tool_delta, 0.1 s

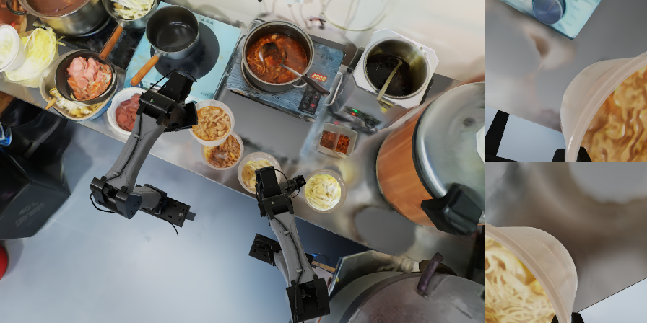R 86 1186 142, 4 95 30, 45 25 -86, 8. L -172 1053 338, 16 98 14, 97 -18 14, 8. Camera 1267, 0 98 20, 100 0 0

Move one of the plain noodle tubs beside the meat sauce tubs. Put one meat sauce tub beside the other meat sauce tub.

R502499507501503500492 L513596494486503522492
